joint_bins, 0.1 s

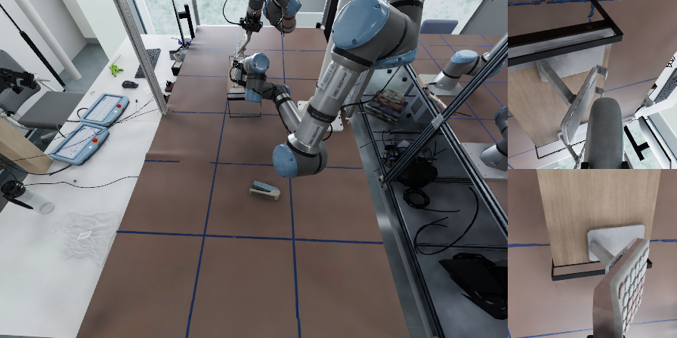R joints 43 -47 127 -153 92 -38, 453 -329 354, 19 -49 -85, 98 5 19, 23. L joints -37 -123 -104 -144 -107 -173, 474 8 328, 32 -77 -55, 92 11 38, 31. Camera 371 1116 1007, 2 -56 -83, -100 -4 0

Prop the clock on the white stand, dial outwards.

128 128 128 129 128 128 0 129 128 128 127 129 128 1
